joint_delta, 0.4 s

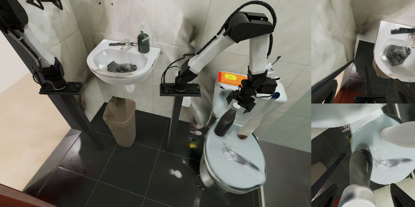R joints -97 123 57 -21 -3 -54, -31 -637 -92, 5 -5 -100, -69 -73 0, 85. L joints 10 78 96 -84 5 10, 276 340 301, 43 -2 -90, -3 -100 1, 94. Camera -578 -194 600, 63 1 -77, 2 -100 0

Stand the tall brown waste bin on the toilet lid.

R492376518370495493509 L208518374406382259495
